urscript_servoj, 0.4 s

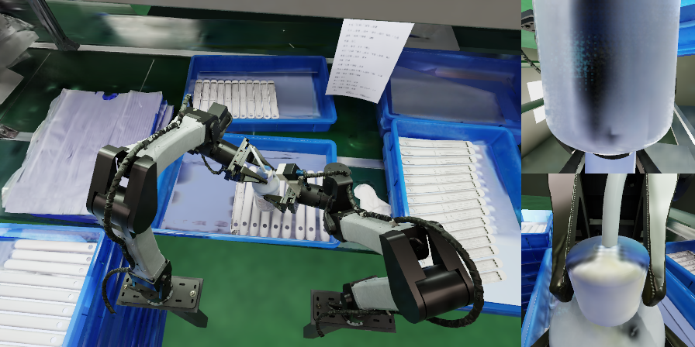R joints 21 80 24 40 -51 -19, 263 -9 195, 28 94 -18, 96 -27 10, 69. L joints -17 101 76 -63 74 -86, 259 -1 249, -28 -92 -27, 94 -31 10, 37. Camera -130 -13 874, 53 3 -85, 9 -100 2
servoj([0.3656, 1.4013, 0.4110, 0.7035, -0.8918, -0.3311]) # right
rq_move(65) # right
servoj([-0.3043, 1.7602, 1.3293, -1.1047, 1.2945, -1.5030]) # left
rq_move(154) # left

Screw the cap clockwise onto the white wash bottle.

servoj([0.3068, 1.4961, 0.6011, 0.4105, -1.1681, -0.5371]) # right
rq_move(176) # right
servoj([-0.3087, 1.7618, 1.3299, -1.1049, 1.2854, -1.4975]) # left
rq_move(255) # left
